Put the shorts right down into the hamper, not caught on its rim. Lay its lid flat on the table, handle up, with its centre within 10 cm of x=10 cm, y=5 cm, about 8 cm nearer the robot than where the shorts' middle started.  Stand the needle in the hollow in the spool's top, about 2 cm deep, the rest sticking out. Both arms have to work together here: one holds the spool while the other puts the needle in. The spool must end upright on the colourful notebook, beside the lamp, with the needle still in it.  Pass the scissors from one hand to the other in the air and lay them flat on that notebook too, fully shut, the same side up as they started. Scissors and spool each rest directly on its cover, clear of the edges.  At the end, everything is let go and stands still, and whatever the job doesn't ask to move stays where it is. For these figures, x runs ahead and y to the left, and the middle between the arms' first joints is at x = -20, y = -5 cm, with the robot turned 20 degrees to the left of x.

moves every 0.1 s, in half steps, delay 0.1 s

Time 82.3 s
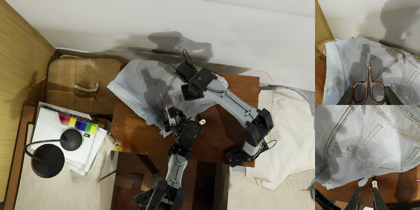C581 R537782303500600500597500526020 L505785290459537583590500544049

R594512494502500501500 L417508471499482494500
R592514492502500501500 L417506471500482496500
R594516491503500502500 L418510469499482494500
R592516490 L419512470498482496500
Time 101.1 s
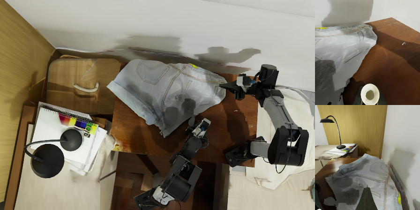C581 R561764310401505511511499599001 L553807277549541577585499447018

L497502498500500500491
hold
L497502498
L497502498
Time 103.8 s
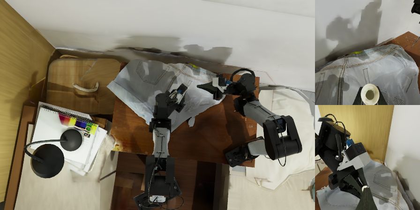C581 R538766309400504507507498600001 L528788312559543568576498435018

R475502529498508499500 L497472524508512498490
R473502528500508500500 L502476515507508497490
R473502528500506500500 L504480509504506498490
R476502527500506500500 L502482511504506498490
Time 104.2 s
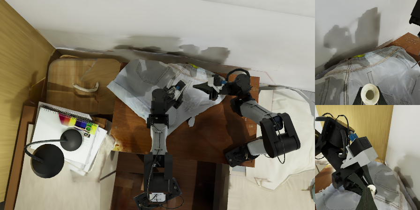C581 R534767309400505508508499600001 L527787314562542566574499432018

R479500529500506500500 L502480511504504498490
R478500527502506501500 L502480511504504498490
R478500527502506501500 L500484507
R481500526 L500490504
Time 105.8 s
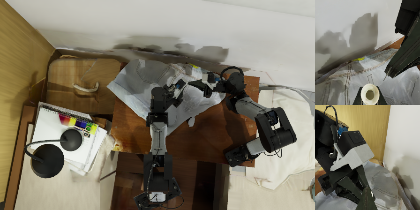C581 R529768313401504511511499599001 L527784316564541566572499431018

hold
R489504502
R479506503
R480506502
R487510501
R491514504
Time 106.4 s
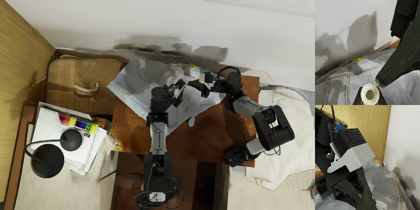C581 R526769313401504510510499599001 L527784316564541566572499431018

R493520503
R497520501
R498516499
R499516497
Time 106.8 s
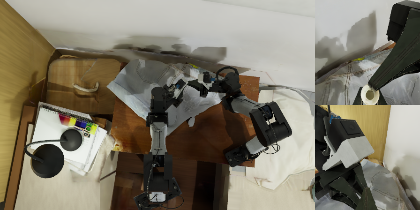C581 R526771314401504511511498599001 L527784316564541566572499431018

R500520496
R500520496
R502518494
R502514494
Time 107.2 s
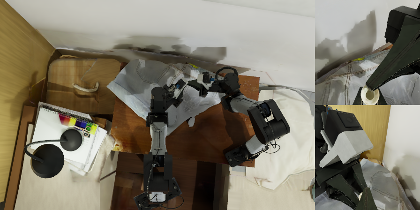C581 R525773315401504511511498599001 L527784316564541566572499431018

R503510492
R503510492
R503510492
R503510492
R503510492
R503510492
R502508494
R500506496
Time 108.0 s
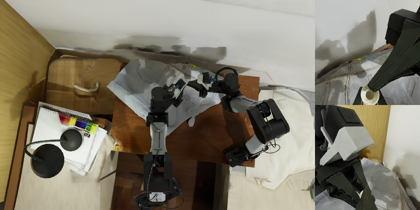C581 R525773314401504511511498599001 L527784316564541566572499431018

hold
hold
hold
hold
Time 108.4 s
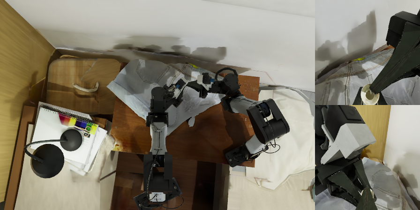C581 R526774314401504511511499599001 L527784316564541566572499431018

R500500500500500500523
R500500500500500500523
R500500500500500500513
hold
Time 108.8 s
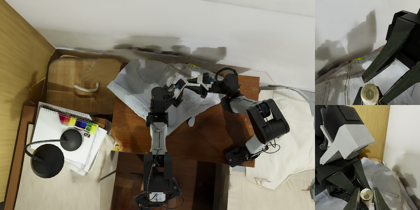C581 R526774314401504511511499599022 L527784316564541566572499431018

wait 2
R529496495498500499500
R558492494495502497500
R560490491
R562482496493506496500 L499496502
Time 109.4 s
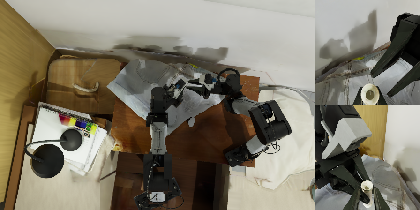C581 R530776314401507513513504599023 L527785316563541565572499431018

R559488500487512491500 L499496502
R556492505483518489500 L474498486503488499490
R547490508486518489500 L448500469503478499490
R536492511492516490500 L441506458497474498490
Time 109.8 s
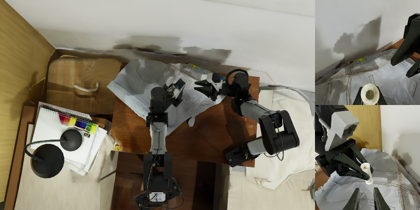C581 R538778313403516517520519596023 L526785316562540568574501432018

R534492517495518490500 L436500452497470498490
R535494520491520487500 L434490451499468497490
R535494523491522487500 L429492448498466499490
R535488527493522488500 L425496447498464499490
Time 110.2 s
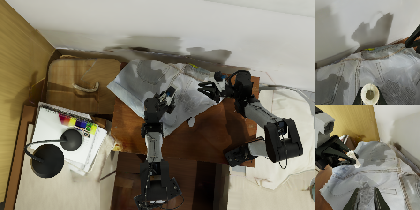C581 R543781312406526521529531590023 L515786309551541576583500444018

R536486530493522488500 L423498446499462497490
R536482533493522488500 L426502446499462497490
R536476537494522487500 L424502444498462496490
R535474539494522487500 L424502444498462496490
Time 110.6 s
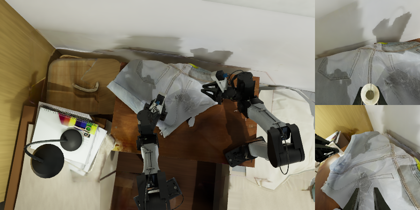C581 R547785312411538525540542582023 L502786302536540584592500461018

R534474540496522488500 L424502444499464497490
R535474539496522488500 L427502444499464497490
R536476537491524487500 L426506441498462499490
R536476537493522488500 L429504443499464497490
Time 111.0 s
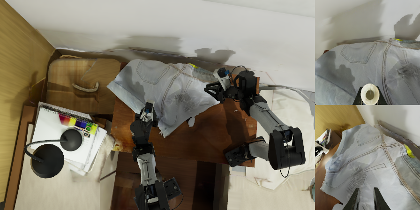C581 R552788313417548527551547572023 L490786294519540589598500479018

R536476540493522488500 L427504444499464497490
R537476538491524487500 L425506443499462497490
R536478537490522486500 L428506442499464497490
R537480535489524488500 L431508442499464497490
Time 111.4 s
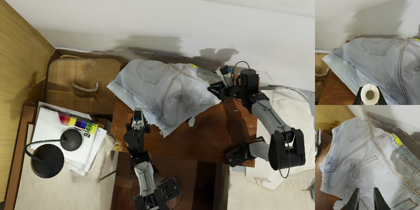C581 R556790314424558528561551560023 L477786286501541591600500498018

R538482536489524488500 L429508440499464497490
R538486534487524487500 L432510440499464497490
R537488535485522486500 L432508440501464498490
R538492536485522486500 L432510440501464498490
